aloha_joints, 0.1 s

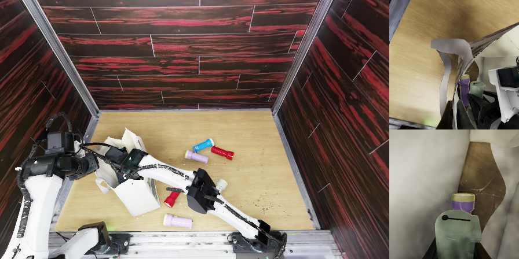R joints 66 148 147 -66 1 38, 235 227 111, 18 35 -92, 48 -84 -23, 35. L joints 9 59 65 -68 7 -17, 233 325 234, 48 -3 -88, 36 -90 23, 4. Camera -119 -59 886, 63 0 -78, -1 -100 -1
[0.161, 1.027, 1.139, -1.185, 0.122, -0.292, 0.04, 1.148, 2.576, 2.562, -1.156, 0.025, 0.670, 0.40]

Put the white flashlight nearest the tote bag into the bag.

[0.161, 1.027, 1.139, -1.185, 0.122, -0.292, 0.00, 1.148, 2.576, 2.562, -1.155, 0.025, 0.669, 0.55]
